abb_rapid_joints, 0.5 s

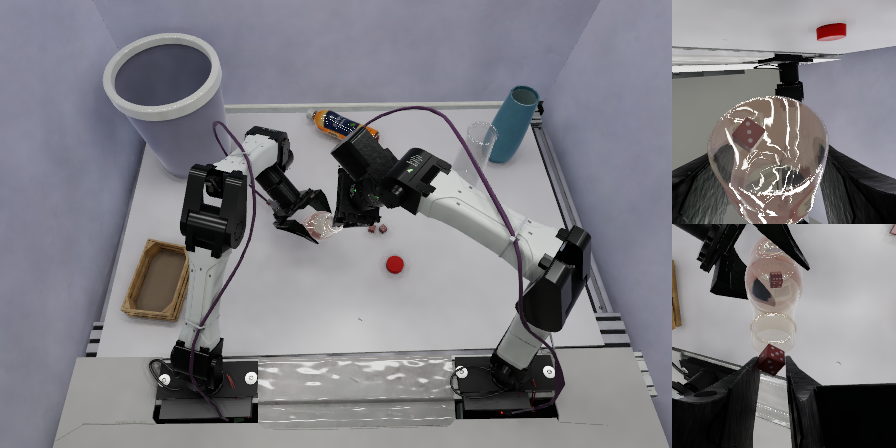R joints 50 98 98 -57 3 50, 257 30 225, 39 37 -84, 6 -92 -38, 19. L joints -17 135 107 -88 46 -51, 297 68 109, -51 -60 -61, 73 -68 6, 60. Camera -171 49 956, 50 -1 -87, -2 -100 0
T_ROB_R: MoveAbsJ [50.3,98.1,98.4,-56.6,3.2,50.3], vmax, fine, tool0;
T_ROB_R: g_MoveTo 19.0;
T_ROB_L: MoveAbsJ [-17.0,135.4,106.5,-88.2,46.4,-50.9], vmax, fine, tool0;
T_ROB_L: g_MoveTo 59.7;

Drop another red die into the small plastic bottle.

T_ROB_R: MoveAbsJ [50.3,98.2,98.0,-55.9,3.2,50.8], vmax, fine, tool0;
T_ROB_R: g_MoveTo 9.2;
T_ROB_L: g_MoveTo 56.5;
